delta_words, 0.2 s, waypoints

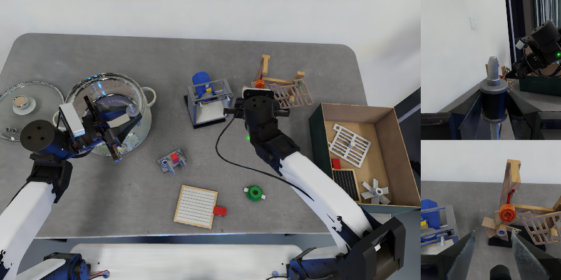R 158 639 433, 6 47 88, 100 -2 -6, 39. L -141 548 321, 86 -7 50, 51 13 -85, 26. Camera 852, 5 90 43, 100 -6 0

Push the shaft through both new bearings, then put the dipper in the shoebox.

R left 46 down 5 near 42 tipnear 8 ccw 8 tipright 2 open 1 L left 7 down 2 near 7 tipnear 1 close 26
